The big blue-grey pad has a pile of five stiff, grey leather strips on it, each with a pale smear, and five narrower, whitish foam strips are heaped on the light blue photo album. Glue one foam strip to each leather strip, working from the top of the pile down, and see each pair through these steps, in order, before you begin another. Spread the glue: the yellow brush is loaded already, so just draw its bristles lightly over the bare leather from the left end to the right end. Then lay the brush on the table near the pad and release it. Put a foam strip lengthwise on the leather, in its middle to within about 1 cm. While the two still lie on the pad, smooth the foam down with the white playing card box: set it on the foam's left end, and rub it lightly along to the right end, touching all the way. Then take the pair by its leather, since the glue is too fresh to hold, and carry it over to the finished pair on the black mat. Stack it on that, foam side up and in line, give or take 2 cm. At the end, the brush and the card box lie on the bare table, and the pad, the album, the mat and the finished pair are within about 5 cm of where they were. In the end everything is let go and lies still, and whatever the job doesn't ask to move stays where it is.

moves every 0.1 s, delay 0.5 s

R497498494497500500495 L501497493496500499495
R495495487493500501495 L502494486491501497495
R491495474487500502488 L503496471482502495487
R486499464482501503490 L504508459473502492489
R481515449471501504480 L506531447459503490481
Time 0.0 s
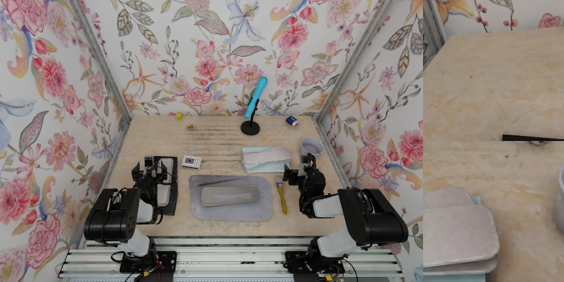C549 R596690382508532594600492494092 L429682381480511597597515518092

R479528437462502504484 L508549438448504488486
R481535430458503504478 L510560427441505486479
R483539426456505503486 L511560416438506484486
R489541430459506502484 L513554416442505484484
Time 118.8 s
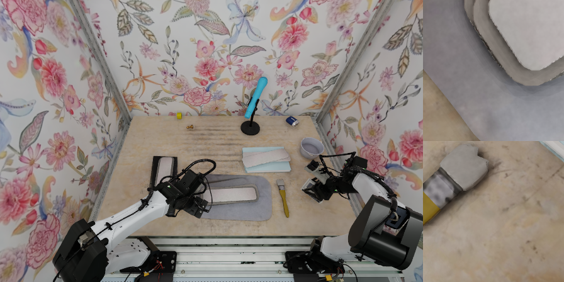C549 R601691356459582540571501570064 L478694337519593532586500450090

R501533501 L552510510488547518500
R501526502 L549511507487549519500
R501517501 L539512501487545519500
R500514499 L530512497487540519500
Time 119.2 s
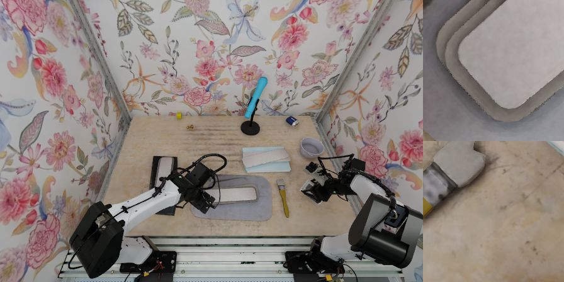C549 R601698355459582540571502570064 L489693344518595525574504433090

R499512497 L514512490488531517500
R498512495 L505512487489524515500
R497512494497501501490 L494512484491515512500
R497512493497501501490 L490511484492509510500
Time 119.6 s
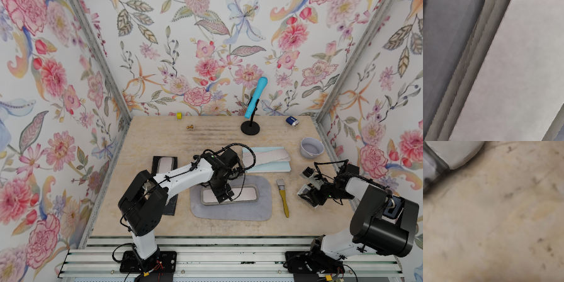C549 R602704356460582541571500570064 L510693354513598513536508407090

R497510494497500501520 L490511485493505508500
R499506497498500500520 L492511487494503507500
R500502500499500500514 L494511488495502506500
L494511489495501506500
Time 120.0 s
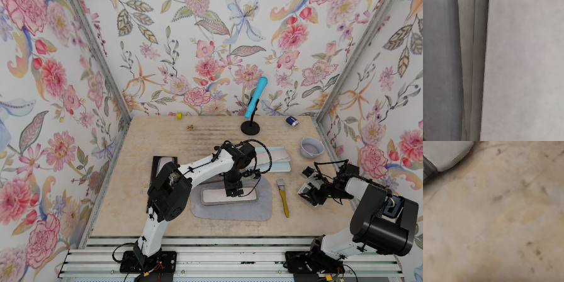C549 R602705357460582542571499570064 L518693357507600506510506401090

L495510490495501505500
L496507494497501503500
L498502497
hold
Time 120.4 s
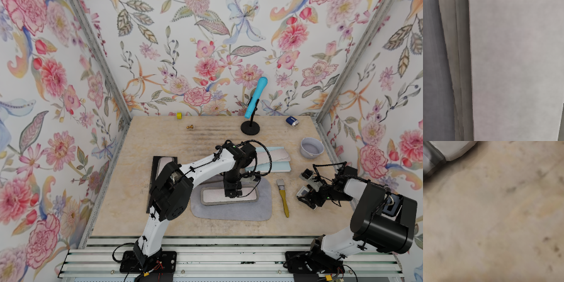C549 R601707356459582540571501570082 L516693355504600504507504400090

R501494500
R501487500
R500470500
R500453501
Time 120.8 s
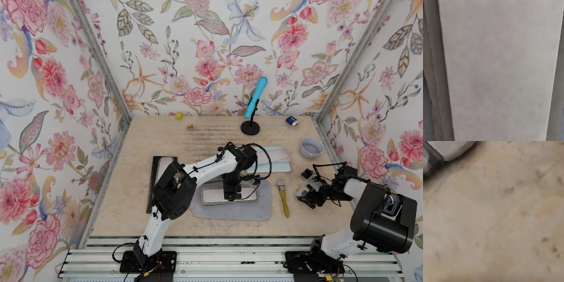C549 R601707356459582540571501570082 L515696353500600501506501400090

R495443493501509498492
R488443483499517499492
R477463467495530501482
R471483459492540502486
R471505455490547504480
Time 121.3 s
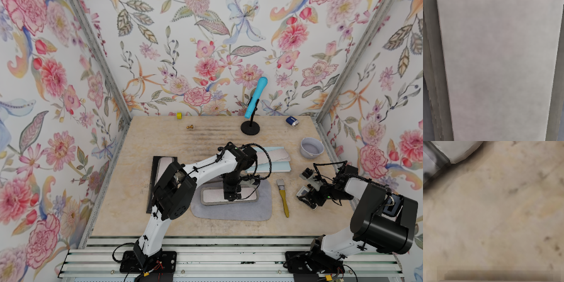C549 R601702356459582540571501570082 L515696353500600501506501400090

R477513458491551503487
R489516469493550502486
R497518476495548501492
R507514485497542500492
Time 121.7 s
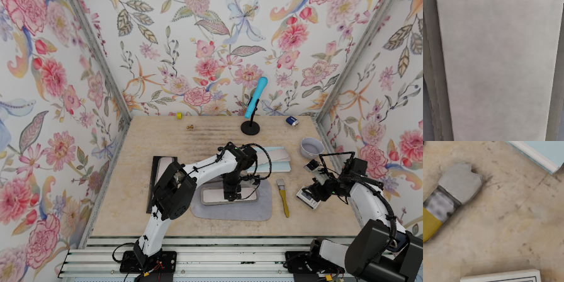C549 R595685351470581551583495556062 L515696353500600500506500400090

R511510490499535499500
R513502498502526499500
R513498502504518499500
R511498503504512499500
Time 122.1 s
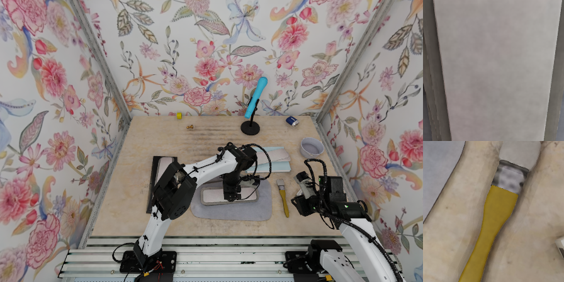C549 R583689338486584552597500526042 L515696353500600500506500400090

R508498503503507498500
R507498503503505498500
R506497503503504498500
R504498503503502499500
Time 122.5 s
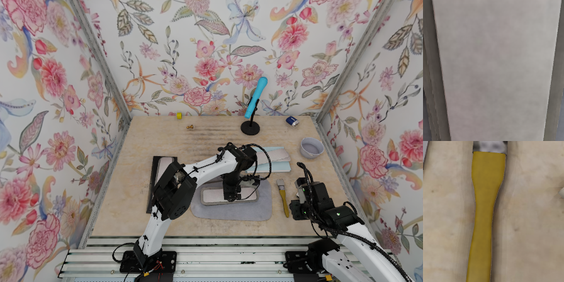C549 R584693335498586550600501502039 L515696353500600500506500400090

R502498502
R501499502
R500498502
R499499502
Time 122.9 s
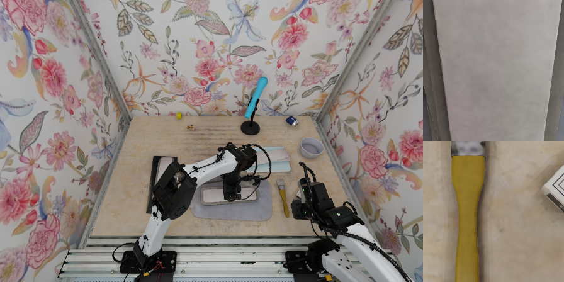C549 R585693335501586551600500497039 L515696353500600500506500400090

R499499502
R499499502
hold
hold
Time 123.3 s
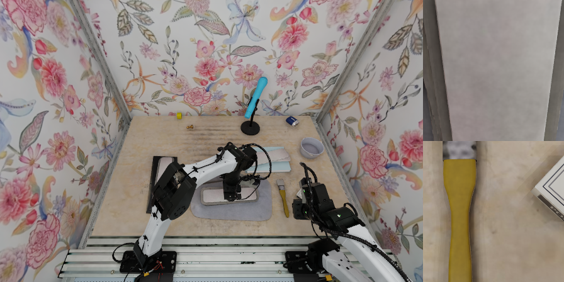C549 R586692335502585552600500496039 L515696353500600500506500400090

hold
hold
L499507499500499501500
L499513499
L500523499
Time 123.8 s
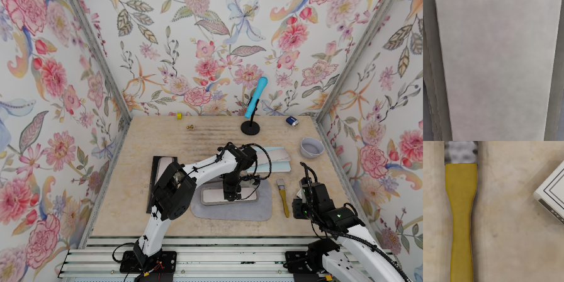C549 R586692336502585553600500496039 L515696353500600500506500400090

L501529500500498500500
L502528502
L502526503
L503519503
L502515502
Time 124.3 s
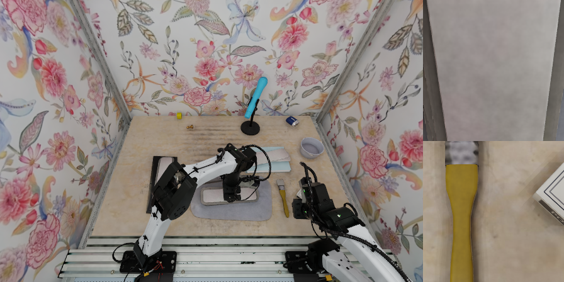C549 R586692336502585553600500497039 L514698352499600500505500400090

L501513502
L500512501499498502500
L499512500498498502500
L499512499498498503500
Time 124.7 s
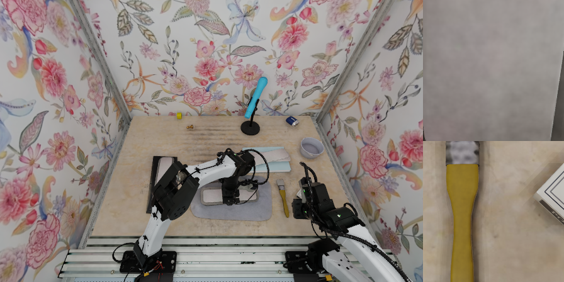C549 R586692336502585553600500497039 L514704352501600501505501400090

L498512499498498503500
L499509499
L500504500
hold
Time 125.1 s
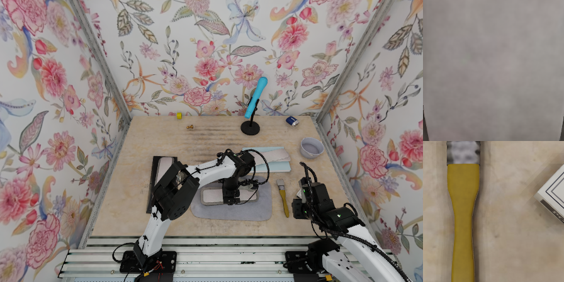C549 R585692336502585553600500497039 L515704352502600502506501400090

L501499502
L501499501
L501499501
L501499502
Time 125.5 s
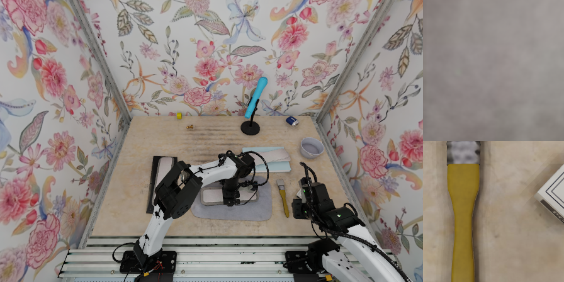C549 R585692336502585553600500497039 L514707352499600500507500400090

L501499501
L501499501
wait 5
L499500501500500500479
L499500501500500500479
L499500501500500500488
L499500501500500500495
L499500501500500500495
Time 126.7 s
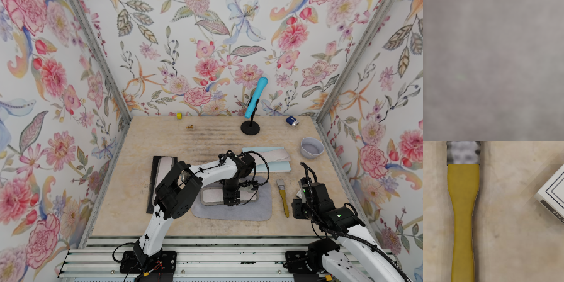C549 R585692336502585553600500497039 L515707352500600500508500400090

L499500501500500500495
L500500500500500500505
hold
hold
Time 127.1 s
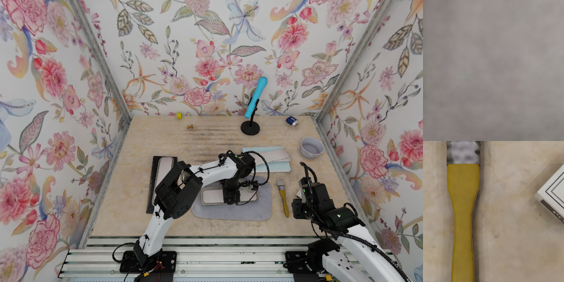C549 R585692336502585553600500497039 L515707352500600500508500400075

hold
L500492500
L500484500
L495468501500499500500
L488455501500498500500
L467456504499485501500
L447459509500472500500
L427469513500460500500
L416482513499454501500
L416493512499452501500
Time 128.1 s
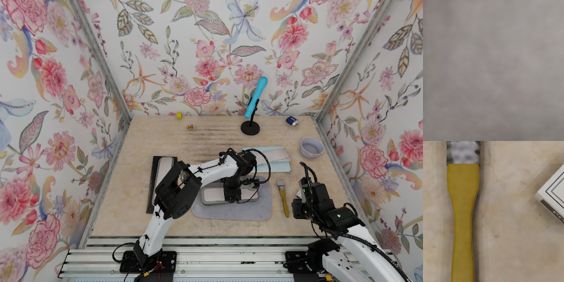C549 R586692336502585553600500497039 L516702353500600500508500400075

L419498513500451500500
L422499515501451499500
L424498517503451499500
L426497519504452499500
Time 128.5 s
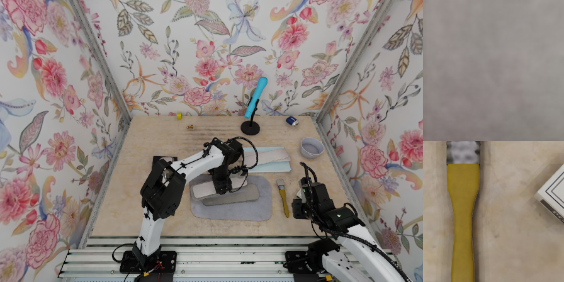C549 R586692336502585553600500497039 L497693358500600501540501408075

L427497517503453499500
L434496515503457500500
L441497513503461500500
L459505509502471500500
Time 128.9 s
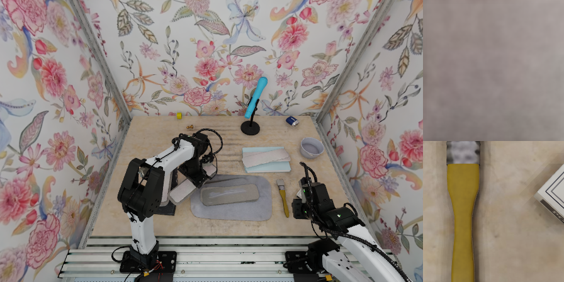C549 R586692336502585553600500497039 L470695363498600497580500440075

L472514508502479500500
L487518505501488500500
L495521501501494500500
L499515498500497500500
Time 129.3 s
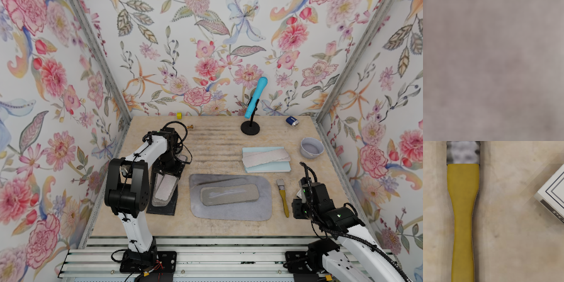C549 R586692336502585553600500497039 L447695369499600498599501485075

L499509497
L499505498
L500503496
L500503495
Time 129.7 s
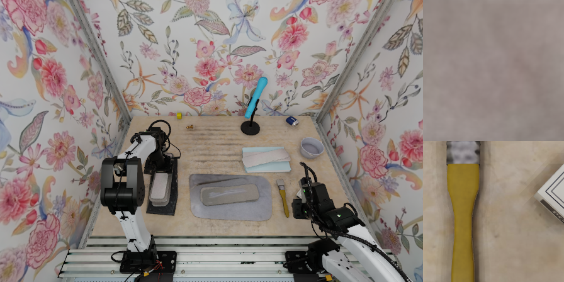C549 R586692336502585553600500497039 L441699371499600500600501500075

L500503495
L500501497
L500500498
hold
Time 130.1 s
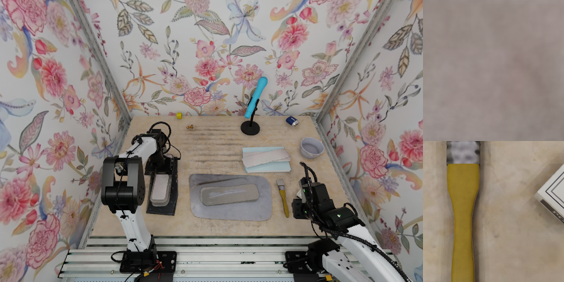C549 R586692336502585553600500497039 L441701371499600500600501501075

hold
hold
L499498501
L499498501
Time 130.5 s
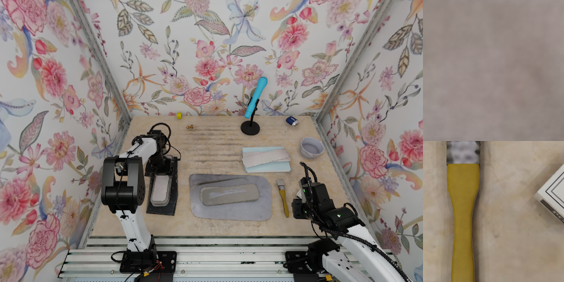C549 R586692336502585553600500497039 L441702370499600499600501502075

L499505501
L500511501
L500510500
L500507501
L500504502
L500504501
L500504500
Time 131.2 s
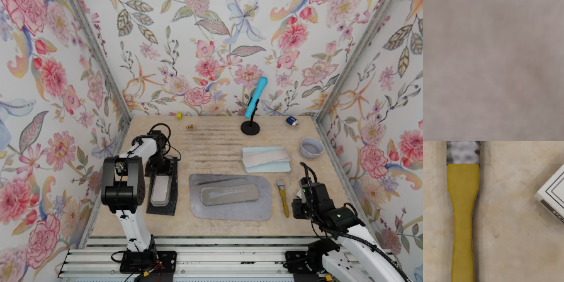C549 R586692336502585553600500497039 L441703370499600499600501502075

L500503500
L500503499499500500517
L500503499499500500517
L500503499499500500511
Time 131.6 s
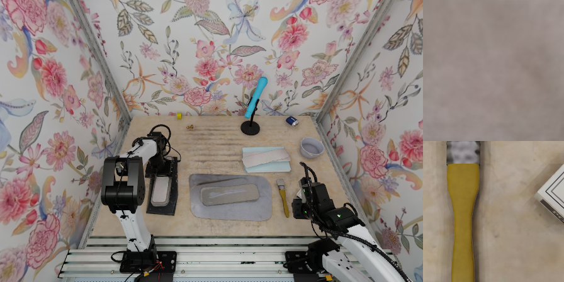C549 R586692336502585553600500497039 L441704370499600500600501502075

hold
hold
hold
hold
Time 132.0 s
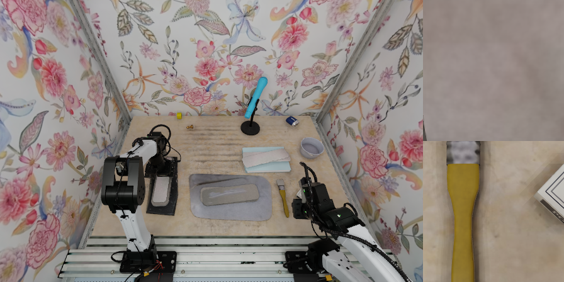C549 R586692336502585553600500497039 L441704370499600500600501502090

hold
L500492500
L500485500
L500465499
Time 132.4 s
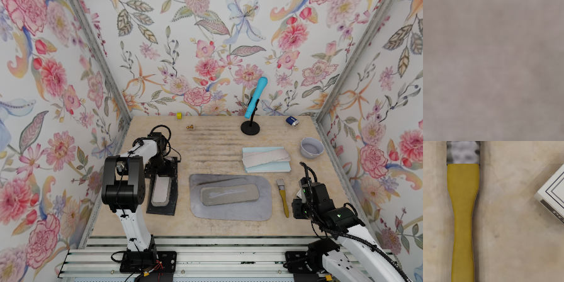C549 R586692336502585553600500497039 L441705370499600499600501502090

L499444498
R497505501 L496434483510500500487
R494511503 L493432465518500500487
R488522506 L491451444523500501478
R484532509500500499500 L490471440525501501485
R485535510 L490492445525502501478
R489531513504502500500 L490498455527502501486
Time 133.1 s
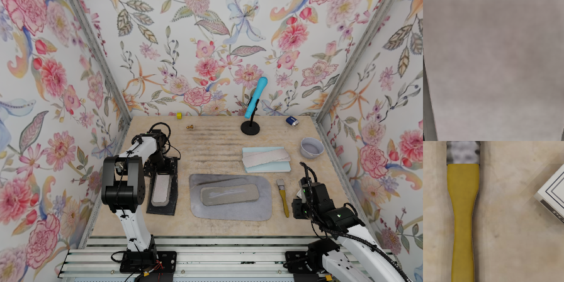C549 R586692336502585553600500497039 L440696370499600500600501503085

R493521513506503502500 L493504468527503501484
R496514512507503502500 L495508476525504501491
R496505510507502502500 L497507487520504501491
R497502507505502502500 L499503495516505501500
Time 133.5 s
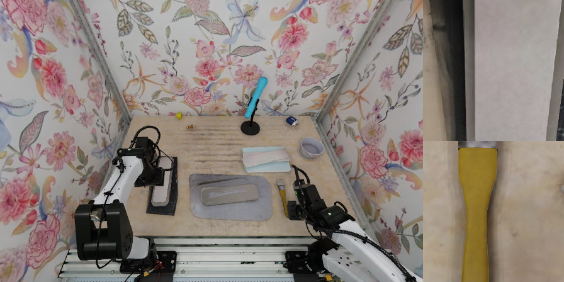C549 R581702336502588548600498500039 L436686347498598521600501505058

R499500505504501501500 L501495505512505500500
R500501502 L502493509509505500500
R501502500 L502492510507504500500
R502503499 L502492509507503501500
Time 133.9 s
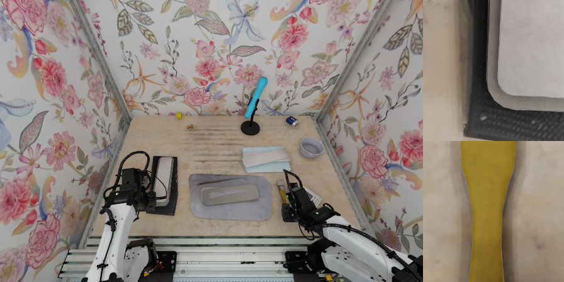C549 R580709338503587549600498499039 L433692333497591541600500507041

R502502499 L502493508506503501500
L501493508506503500500
L501493507505502500500
L501495505503502500500
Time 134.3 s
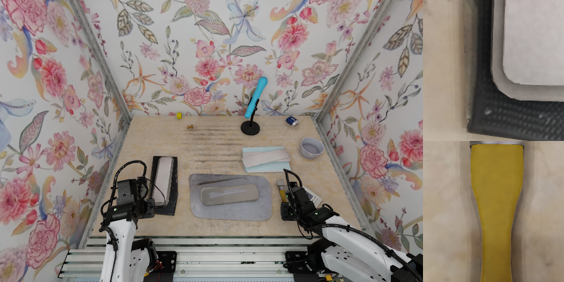C549 R580708339502586552600499499039 L433693333498589546600500505038

L501496503
L500497502
L500498501
L500498501
